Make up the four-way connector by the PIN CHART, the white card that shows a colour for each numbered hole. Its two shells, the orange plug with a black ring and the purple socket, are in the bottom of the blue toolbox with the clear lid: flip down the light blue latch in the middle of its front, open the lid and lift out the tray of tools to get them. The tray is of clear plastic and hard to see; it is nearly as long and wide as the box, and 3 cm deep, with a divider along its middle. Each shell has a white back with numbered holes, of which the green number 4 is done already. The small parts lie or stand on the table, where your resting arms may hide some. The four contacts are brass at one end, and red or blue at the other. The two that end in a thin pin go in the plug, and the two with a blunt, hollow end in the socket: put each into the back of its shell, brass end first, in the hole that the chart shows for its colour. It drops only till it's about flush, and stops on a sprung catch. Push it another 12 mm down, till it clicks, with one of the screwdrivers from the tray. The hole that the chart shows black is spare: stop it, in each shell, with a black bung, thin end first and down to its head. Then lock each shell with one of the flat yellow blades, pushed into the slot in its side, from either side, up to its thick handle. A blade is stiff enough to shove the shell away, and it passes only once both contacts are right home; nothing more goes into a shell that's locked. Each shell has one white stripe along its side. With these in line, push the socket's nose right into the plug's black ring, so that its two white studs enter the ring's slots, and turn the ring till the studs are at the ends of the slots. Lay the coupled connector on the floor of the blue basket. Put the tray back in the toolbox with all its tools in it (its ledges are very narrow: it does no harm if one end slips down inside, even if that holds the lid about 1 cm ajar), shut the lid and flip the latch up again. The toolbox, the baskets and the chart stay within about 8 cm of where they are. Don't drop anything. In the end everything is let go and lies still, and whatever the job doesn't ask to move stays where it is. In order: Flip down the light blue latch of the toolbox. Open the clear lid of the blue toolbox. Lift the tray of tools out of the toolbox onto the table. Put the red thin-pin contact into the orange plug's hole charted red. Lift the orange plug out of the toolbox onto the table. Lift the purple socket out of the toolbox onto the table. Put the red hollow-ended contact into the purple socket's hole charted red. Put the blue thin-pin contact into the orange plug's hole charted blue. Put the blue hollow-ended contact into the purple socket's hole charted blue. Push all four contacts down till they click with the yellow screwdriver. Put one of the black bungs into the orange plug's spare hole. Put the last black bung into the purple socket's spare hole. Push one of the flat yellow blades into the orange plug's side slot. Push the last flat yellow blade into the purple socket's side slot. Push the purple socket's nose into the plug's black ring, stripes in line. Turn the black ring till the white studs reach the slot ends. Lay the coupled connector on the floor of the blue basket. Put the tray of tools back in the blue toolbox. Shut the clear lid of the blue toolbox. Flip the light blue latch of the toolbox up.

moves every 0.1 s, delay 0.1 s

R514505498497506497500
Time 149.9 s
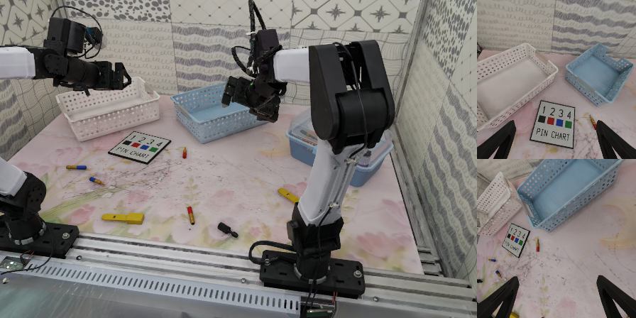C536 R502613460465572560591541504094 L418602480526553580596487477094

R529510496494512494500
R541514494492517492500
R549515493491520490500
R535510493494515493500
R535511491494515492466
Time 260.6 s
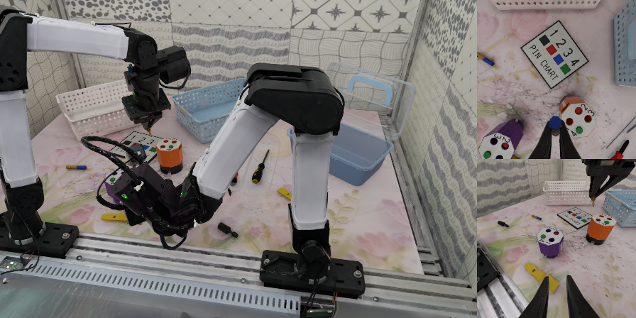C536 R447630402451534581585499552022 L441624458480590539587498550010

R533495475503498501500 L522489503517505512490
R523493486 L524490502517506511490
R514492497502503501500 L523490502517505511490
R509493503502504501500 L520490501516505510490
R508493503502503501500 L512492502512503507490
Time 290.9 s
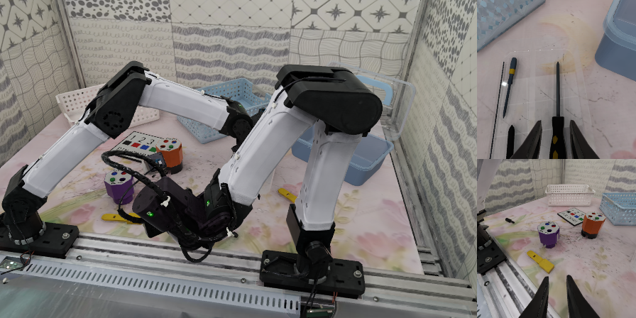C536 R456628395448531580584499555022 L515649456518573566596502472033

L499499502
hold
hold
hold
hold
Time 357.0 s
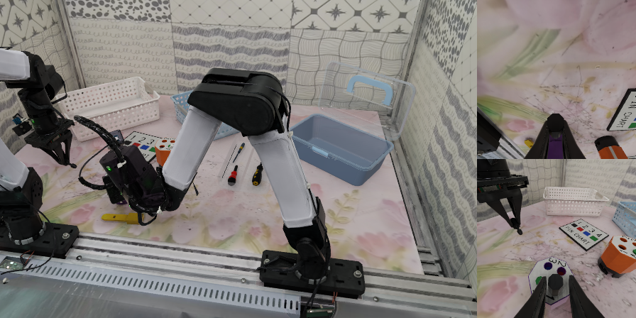C536 R431632424452529583586495552028 L390640442507600503540494591015

R501475472502495503500 L525482518512508514490
R503479469502494503500 L522483516511507512490
R505485465501493502500 L524483516512507512490
R507491465501494501500 L524485515512507513490
R507493468501494501500 L523487514510507513490
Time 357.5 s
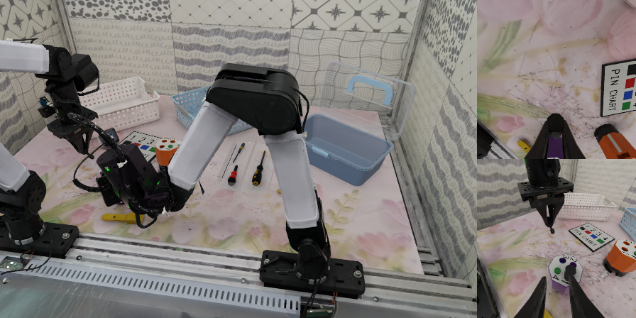C536 R430627412443528577580496560028 L403634447494599515557491582015

R507495464501493502500 L526486514511508513490
R507496464501493503500 L527485513512508513490
R506494468501494503500 L523486511512507512490
R503489481501497505500 L527485510513509513490
R502485495501501506500 L528484510514509514490
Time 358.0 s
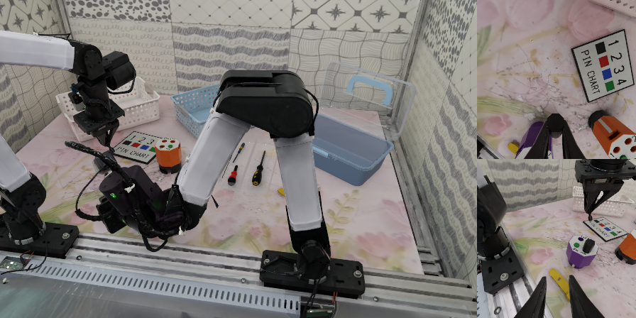C536 R432631397435531569571493570028 L416630450485595527570491571015

R503485502501503506500 L524485509512508513490
R503486502501503505500 L527485508513508513490
R503486502501502505500 L527484508514509513490
R502486501501502505500 L523486507513507512490
R502488501500502505500 L528485506514509512490
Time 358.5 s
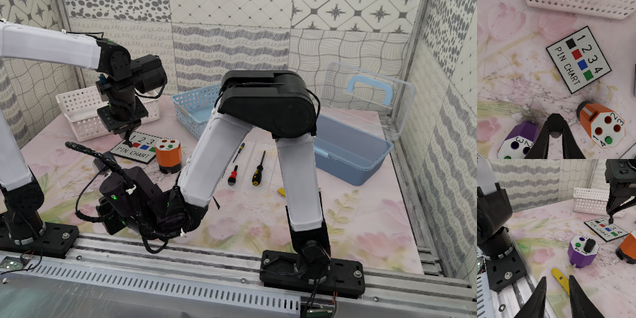C536 R432629398435530570572494569028 L429626452479589540581493559015

R501492500500501503500 L529484506516510513490
R501497500 L526485505514509512490
L525485504514509512490
L521485505514507511490
L521485504514507511490
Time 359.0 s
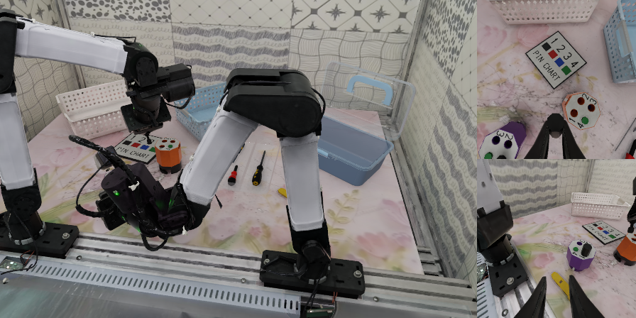C536 R432626398435527571573497568028 L442623452475581554589497546015

L514489503511505508490
L510492503510505508490
L508494503509505507490
L511495503509505507490
L509498502508504506490
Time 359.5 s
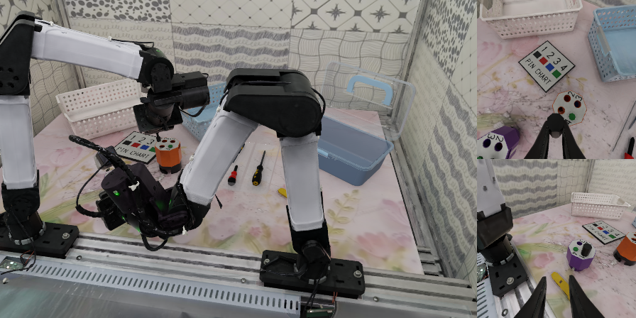C536 R432626398435527571573497568028 L449622452473573562592500539015

L505500503507503504490
L502502503506502503490
L502504503505501502490
L501507502504501502490
L501508502504501503490
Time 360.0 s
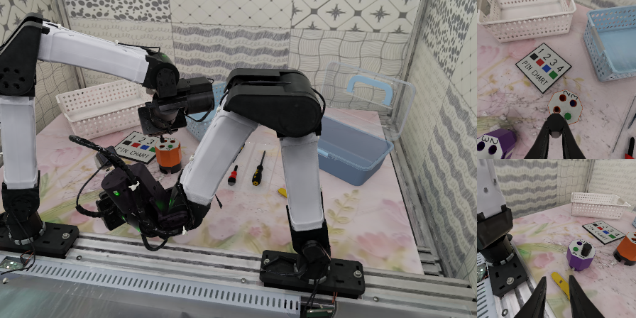C536 R432626398435527571573497568028 L450623452473571565593501538015

L500505501504501503490
L500503501504501502490
L499501501504501502490
L499501501504501502490
L499500501504501502490
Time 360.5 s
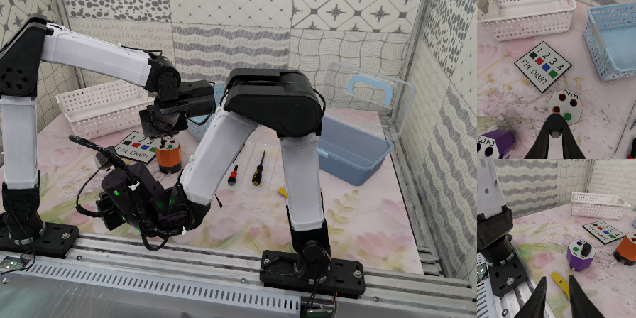C536 R432626398435527571573497568028 L450624453473571565593501538015

L500500501503501502490
hold
L500499502506501502490
L499498503509500503490
L499498503511500505490
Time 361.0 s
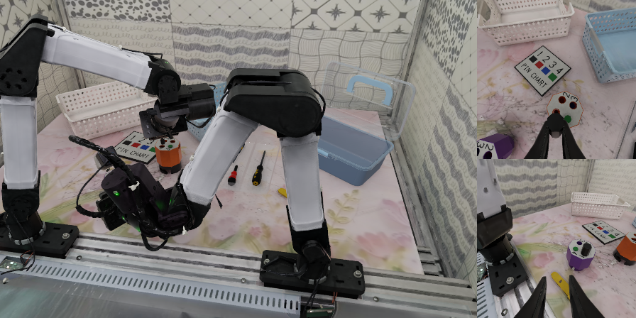C536 R432626398435527571573497568028 L450624453472566569593502536015

L499496505513500504490
L498496506514499504490
L497495506514499504490
L499495506515499504490
L498495506515499504490
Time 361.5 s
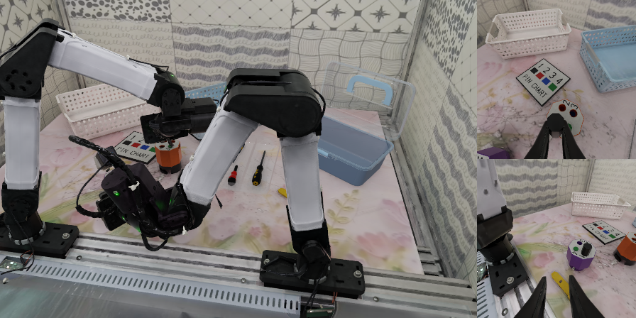C536 R432627398435527571573497568028 L450623454469554578593502536015

L498495506515500504490
L498494506515500504490
L499494505514500504490
L500495504514499504490
L499499503510499503490
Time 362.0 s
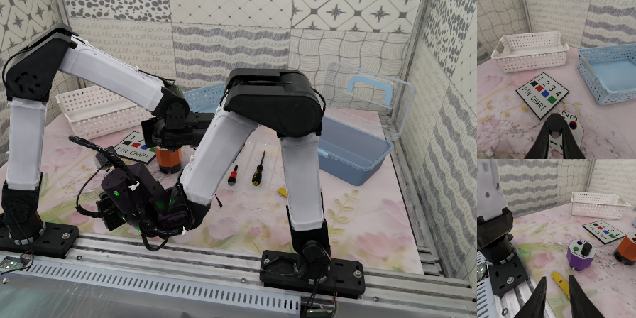C536 R432627398435527571573497568028 L450623456466536587593500536015

L497503502507499503490
L497504502504500502490
L497506501
L498509500
L499507501
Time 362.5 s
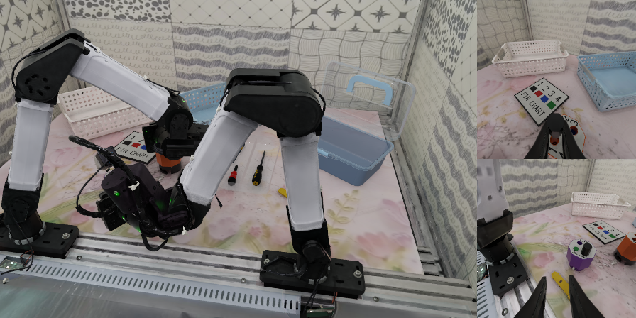C536 R432627398435527571573497568028 L449624457465530589593500536015

L499508500
L499508500
L499507500
L499505500
L499503500
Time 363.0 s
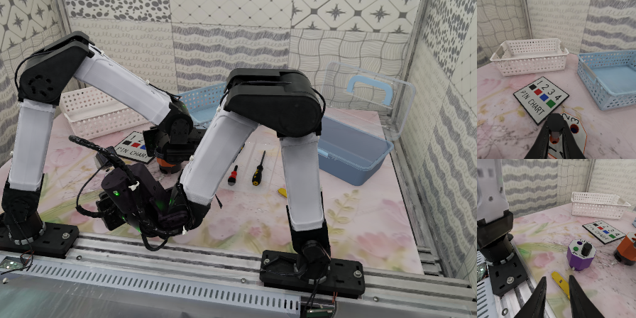C536 R432627398435527571573497568028 L449627457466529589593499536015

L499502500
L499502500
L499502500
hold
hold
hold
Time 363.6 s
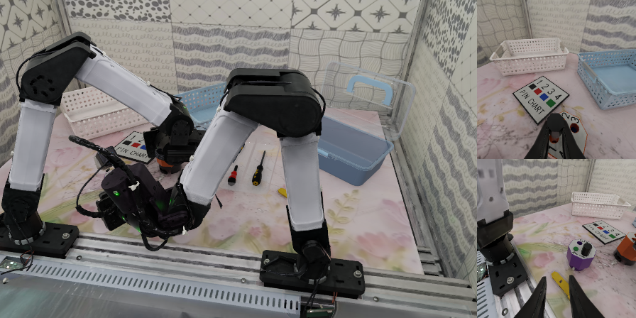C536 R432627398435527571573497568028 L449627457465529589593500536015

hold
L499500500498500500490
hold
L499500499497500499490
L499501499496500498490
L499501499497499498490
L500499499497499497490
L501498499498499497490
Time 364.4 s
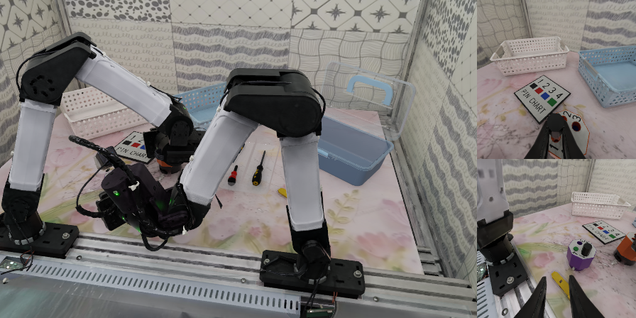C536 R432627398435527571573497568028 L449628457465531589593502536015

L501497499499500497490
L501496500
L501495500
L501496501
hold
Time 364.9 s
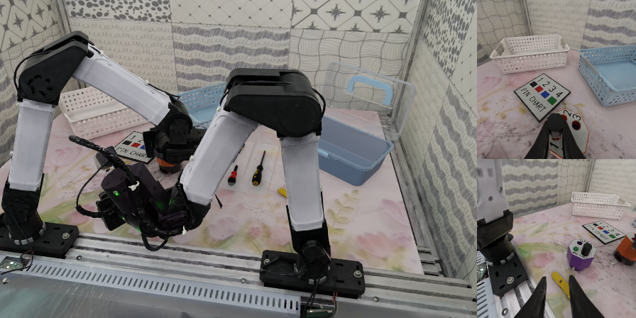C536 R432627398435527571573497568028 L449628456466532588593501536015

hold
hold
hold
L499504501
L499507501
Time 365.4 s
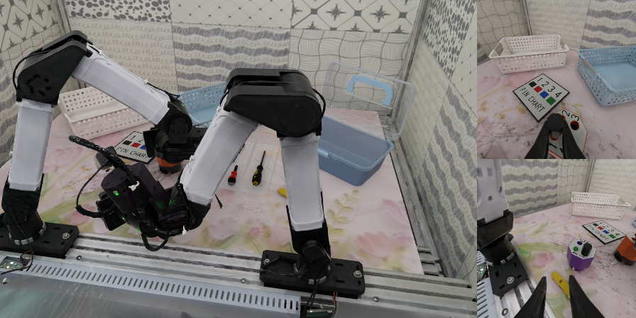C536 R432627398435527571573497568028 L449628456466533588593500536015

L498511501
L498512501
L498513501
L499514501
L499515501
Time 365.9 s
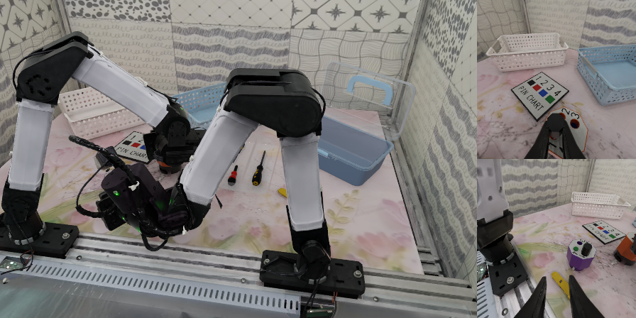C536 R432627398435527571573497568028 L449629456467532589594499535015

L499518500
L499517500
L499516501
L499514501
L499513500
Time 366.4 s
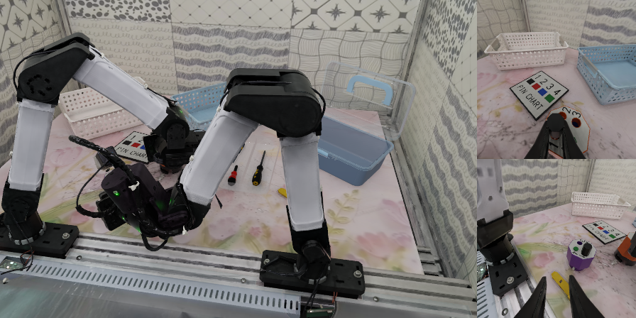C536 R432627398435527571573497568028 L449631456467533589594497535015

L498513500
L498513500
L498511500
L498506500
L498502501
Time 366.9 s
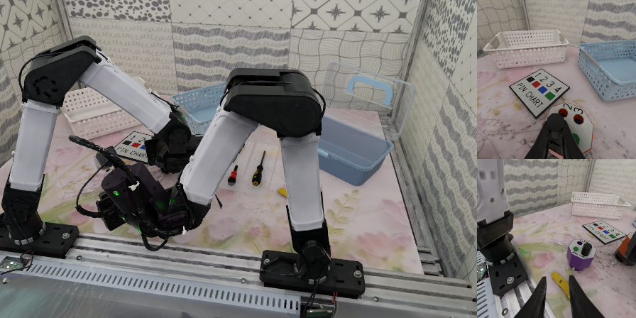C536 R432627398435527571573497568028 L449634456467532589594500535015

hold
hold
hold
hold
L499499500499499500514
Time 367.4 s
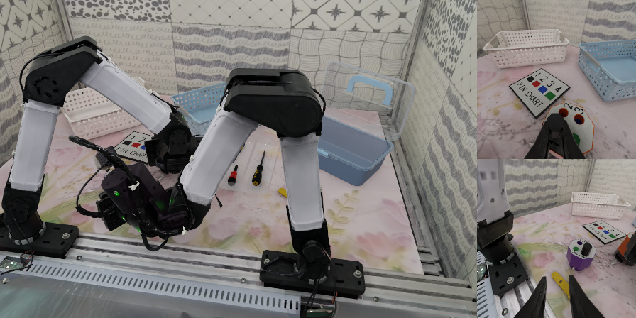C536 R432627398435527571573497568028 L449634457467532589594499535015

L499499500499499500513
L500499500499500500510
hold
L502499499
L502499499
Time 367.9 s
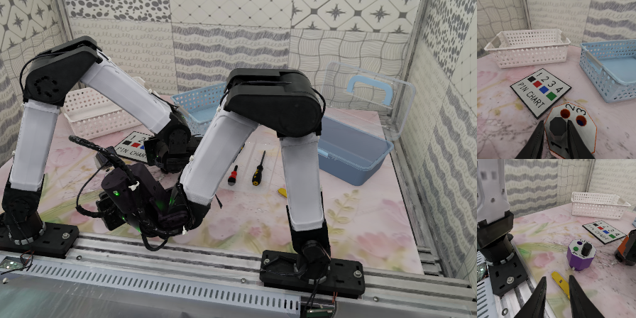C536 R432627398435527571573497568028 L448634457466533588593500536027

L502499499
L502499499
L502488500
L501478500
L503474500498501501540
L505472500496502502540
L507476500491506506540
